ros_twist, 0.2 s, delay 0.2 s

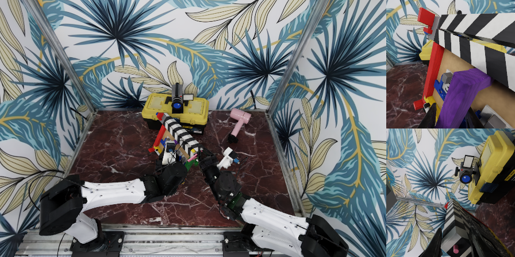R 275 -105 278, 92 37 9, 14 -12 -98, 31. L 308 30 212, 98 10 -20, 7 -99 -15, 34. Camera -109 -63 898, 62 -1 -79, 0 -100 2

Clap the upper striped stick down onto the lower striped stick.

right_twist: {linear: {x: 0.006, y: 0.005, z: -0.047}, angular: {x: 0.01, y: -0.01, z: 0.01}}
right_gripper: {position: 0.000}
left_twist: {linear: {x: 0.008, y: 0.025, z: -0.056}, angular: {x: 0.15, y: 0.03, z: 0.12}}
left_gripper: {position: 0.004}
